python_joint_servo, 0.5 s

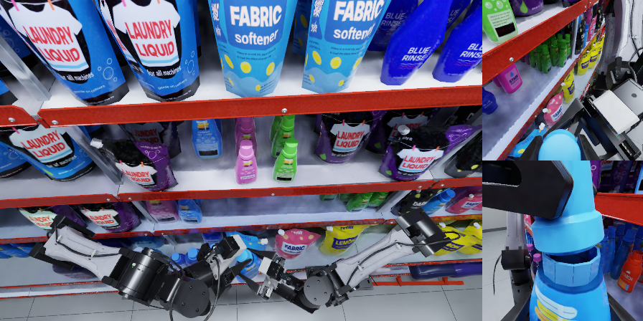R joints 113 57 20 40 53 -4, 10 1 254, 50 86 2, 86 -50 3, 60. L joints -113 61 72 -48 -45 -31, 8 7 341, 44 -79 -42, -86 -50 3, 33. Camera -136 -3 969, 54 1 -84, -3 -100 -3
right.servo_j([1.968, 0.988, 0.354, 0.695, 0.930, -0.077])
right.gripper.move(0.060)
left.servo_j([-1.966, 1.061, 1.250, -0.833, -0.785, -0.540])
left.gripper.move(0.033)

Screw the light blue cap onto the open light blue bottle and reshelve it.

right.servo_j([1.964, 0.982, 0.353, 0.693, 0.922, -0.073])
right.gripper.move(0.020)
left.servo_j([-1.864, 1.204, 1.439, -1.055, -0.592, -0.590])
left.gripper.move(0.029)
